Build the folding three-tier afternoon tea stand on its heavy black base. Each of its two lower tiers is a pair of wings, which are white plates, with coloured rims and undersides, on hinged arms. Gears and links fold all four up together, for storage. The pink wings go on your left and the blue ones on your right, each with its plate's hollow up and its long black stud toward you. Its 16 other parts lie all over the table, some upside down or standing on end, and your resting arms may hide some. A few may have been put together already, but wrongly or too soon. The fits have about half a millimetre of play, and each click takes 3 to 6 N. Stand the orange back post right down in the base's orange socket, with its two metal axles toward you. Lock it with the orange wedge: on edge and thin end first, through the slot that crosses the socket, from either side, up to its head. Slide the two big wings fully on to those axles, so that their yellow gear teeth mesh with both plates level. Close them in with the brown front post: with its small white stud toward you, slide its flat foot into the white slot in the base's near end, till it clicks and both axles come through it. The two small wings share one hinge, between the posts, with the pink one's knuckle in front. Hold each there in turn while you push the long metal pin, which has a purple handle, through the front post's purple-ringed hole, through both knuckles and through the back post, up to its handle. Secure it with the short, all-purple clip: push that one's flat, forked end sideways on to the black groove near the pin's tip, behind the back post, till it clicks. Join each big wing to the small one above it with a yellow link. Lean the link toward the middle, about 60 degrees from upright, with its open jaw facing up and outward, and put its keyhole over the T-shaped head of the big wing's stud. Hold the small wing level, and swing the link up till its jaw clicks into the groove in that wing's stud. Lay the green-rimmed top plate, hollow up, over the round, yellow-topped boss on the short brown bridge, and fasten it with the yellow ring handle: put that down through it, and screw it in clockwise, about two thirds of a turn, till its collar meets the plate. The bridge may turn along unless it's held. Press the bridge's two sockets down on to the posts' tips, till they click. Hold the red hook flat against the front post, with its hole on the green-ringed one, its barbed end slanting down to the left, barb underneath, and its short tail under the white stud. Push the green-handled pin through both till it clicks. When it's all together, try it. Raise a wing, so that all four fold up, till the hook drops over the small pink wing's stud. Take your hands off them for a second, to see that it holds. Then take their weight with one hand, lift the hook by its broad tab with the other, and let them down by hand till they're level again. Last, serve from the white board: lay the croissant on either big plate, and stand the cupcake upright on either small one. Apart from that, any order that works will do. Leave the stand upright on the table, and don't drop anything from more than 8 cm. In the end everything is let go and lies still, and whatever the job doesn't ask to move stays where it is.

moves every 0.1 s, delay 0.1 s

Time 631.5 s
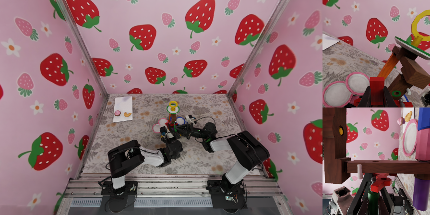C551 R523677349402495520495600499012 L512676354484501599589457515017

R491506484497491499490 L505495504501502497490
R491506484497491499490 L505495504501502497490
R491506484497491499490 L505495504501502497490
R491506484497491499490 L505495504501502497490
R491506484497491499490 L505495504501502497490
R491506484497491499490 L505495504501502497490
R491506484497491499490 L505495504501502498490
R491506484497491499490 L505495504501502498490
R492506484497492499490 L505495504501502498490
R493506484497493499490 L504495504501502498490
R493506484497493499490 L505495504501502498490
R493506484497493499490 L505495504501502498490
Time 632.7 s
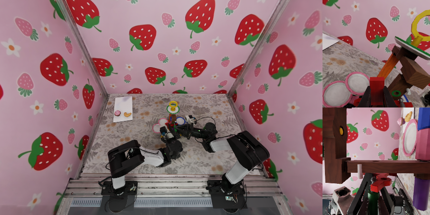C551 R523677349402495521495600499012 L512676354484501599589457515017

R492506484497492499490 L504495504501502498490
R492506484497492499490 L504495504501502498490
R492506484497492499490 L504495504501502498490
R492506484497492499490 L504495504501502498490
R492506484497492498490 L504495504501502498490
R492506485497491498490 L504495504501502498490
R492506484497491498490 L504495504501502498490
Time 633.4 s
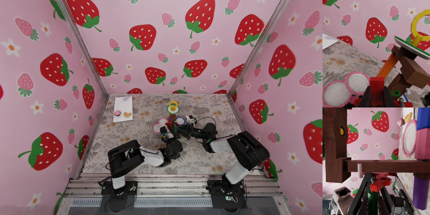C551 R523677349403495522495600498012 L512676354484501599589457515017

R492506485497491499490 L504495504501502498490
R492506484497491499490 L504495504501502498490
R492506484497491499490 L504495504501502498490
R492506484497491499490 L504495504501502498490
R490507485497490499490 L504495504501502498490
R488508486497489499490 L504495504501502498490
R488508486497489499490 L504495504501502498490
R488508486497489499490 L504495504501502498490
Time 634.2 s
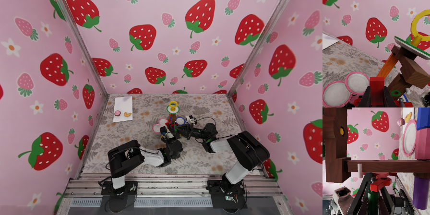C551 R523677349403495522494600498012 L512676354484501599589457515017

R489508486497489498490 L504495503501502498490
R489508486497489498490 L504495503501502498490
R489508486497490498490 L504495503501502498490
R489508486497490498490 L504495503501502498490
R489508486497490498490 L504495503501502498490
R489508485497490498490 L504495503501502497490
R489508485497489498490 L504495503501502497490
R489507486497490498490 L504495503501502497490
R489508486497490498490 L504495503501502497490
R489507486497490498490 L504495503501502497490
R489507486497490498490 L504495503501502497490
R489508486497489499490 L505495503501502497490
R488508486497489499490 L504494503501502497490
R488507486497489499490 L505494503501502497490
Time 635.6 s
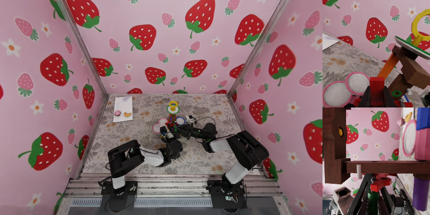C551 R523677349402495522494600498012 L512676354484501599589457515017

R489507485497489499490 L505494503502502497490
R489507485497489498490 L505494503502502497490
R489507485497489498490 L505494503502502497490
R489507485497489498490 L505494503502502496490
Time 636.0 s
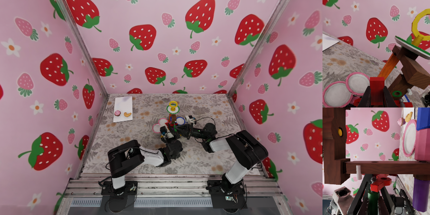C551 R523677349402494521494600498012 L512676354484501599589458515017

R489507485497489498490 L505495502502502496490
R489507485497489498490 L505495502502502496490
R489508485497489498490 L505495502501502496490
R489508485497489498490 L505495503501502496490
R489508485497489498490 L505495503501502496490
R489508485497489498490 L505495503501502497490
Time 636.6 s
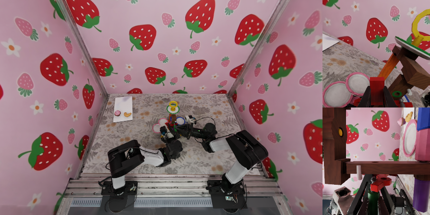C551 R523677349402494521494600498012 L512676354484501599589458515017

R489508485497489498490 L505495502501502497490
R489508485497489498490 L505495502501502497490
R488508484497489498490 L505495503502502497490
R488508483497488499490 L505494503502502497490
R488508483497488499490 L505494502502502497490
R488509483497488498490 L505495503501502496490
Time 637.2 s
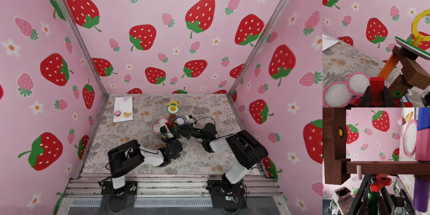C551 R523677349402494521493600498012 L512676354484501599589458515017

R488509483497488498490 L505495503501503496490
R488509483497488498490 L505495502501503496490
R488509483497488498490 L505495502501503496490
R488508483497488498490 L505495502501502496490
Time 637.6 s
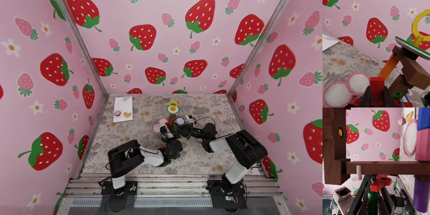C551 R523677349402494521493600498012 L512676354483501599589458516017

R488508483497488498490 L505495503502503496490
R488508483497488498490 L505494502502503497490
R488508483497488498490 L505494502502503497490
R488508483497488498490 L505495502501503497490
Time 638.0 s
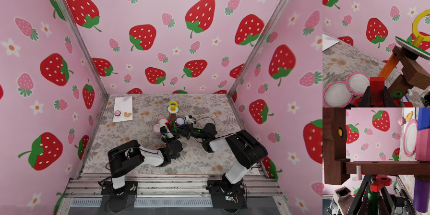C551 R523677349402494521493600498012 L512676354483501599589458516017

R488509483497488498490 L506495503501503496490
R488509483497488498490 L505495503501503496490
R488509483497488498490 L506495502501503497490
R500500500500500500490 L506495502501503497490
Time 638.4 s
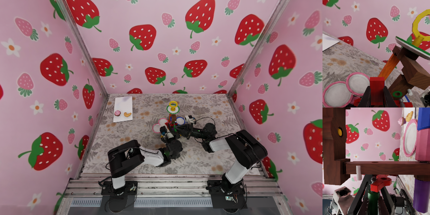C551 R523677349402494521493600498012 L512676354483501599589458516017

L506494503502503497490
L506494503502503497490
L505494502501503497490
R499501499 L505495502501502497490
R499502499 L505496502501502497490
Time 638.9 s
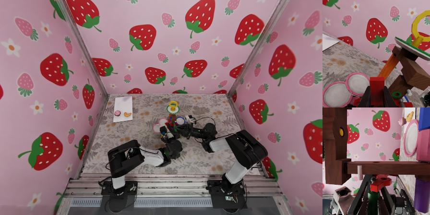C551 R523677349402493521493600498012 L512676354484501599589457515017

R498503499 L505495502501502497490
R497503499499497500490 L505496502501502497490
R497504499499497500490 L505496502501502497490
R496504499499497500490 L505496502501502497490
R496504499499497500490 L505495502501502497490
R496504499499497500490 L505496502501502497490
R496504499499497499490 L505496502501502497490
R496504499499497499490 L505495502501502497490
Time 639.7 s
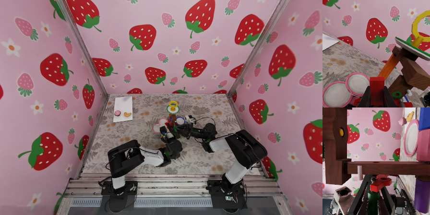C551 R523677350402493521493600498012 L512676354484501599589457515017

R497504501499497499490 L505495502501502497490
R497504503499497499490 L505495502501502497490
R497504505499497499490 L505496502501502498490
R497504507 L506495502501503498490
R496504509 L505495502501502498490
R497504511 L506496502501503498490
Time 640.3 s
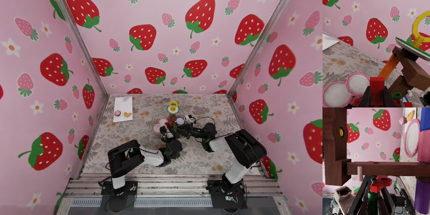C551 R523677350402493520493600499012 L512676354483501599589457515017

R497504511 L506495502501503498490
R498504510 L507495501501503498490
R499504509 L507495501501503498490
R499504509 L507496501501503498490
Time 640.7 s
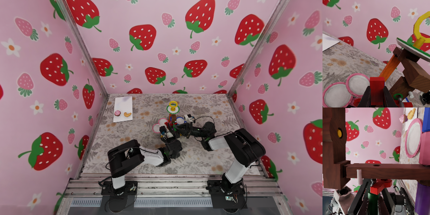C551 R522677350402493517493600499012 L511676355483501599589457516017

R499504509 L508495501501503498490
R499504509 L507496501501503498490
R499504509 L507495501501503498490
R499504509 L507495501501503498490
R499504509 L507496501501503498490
R499504509 L507495501501503498490
R499504509 L507496501501503498490
R499504509 L507495501501503498490
R499504509 L507495501501503498490
R500503506 L507495501501503498490
R500503503499501500490 L507496501501503498490
R500502500 L507496501501503498490
R500502498499500500490 L507495501501503498490
R500501496 L507495501501503498490
R499503494 L507496501501503498490
R499504492 L506496501501502498490
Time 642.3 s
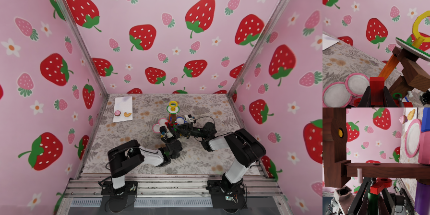C551 R523677350402493518493600499012 L512676355484501599589457515017

R499504491498500499490 L505496501501502498490
R498504491 L504495502501502498490
R496504492 L503496502
R495504494499497499490 L501496503
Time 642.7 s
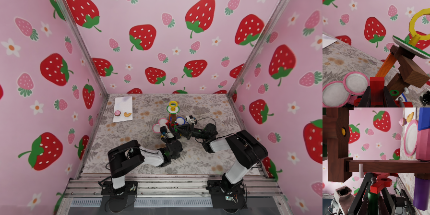C551 R524677349403493522492600499012 L513676354486501599589457513017

R495504494499496499490 L501495503
R494504493499496499490 L501496503
R494504493499496499490 L501496503
R495504494499496499490 L501496503
R494504494499496499490 L501496503
R494504493499496499490 L501496503
R494504493499496499490 L501496503
R494504494499496499490 L501496503
R494504494499496499490 L501496503
R494505493499496499490 L501496503
R497503493499498499490 L501496503
R500501493500499500490 L501496503
R500501493 L501496503
R498501493 L500496503
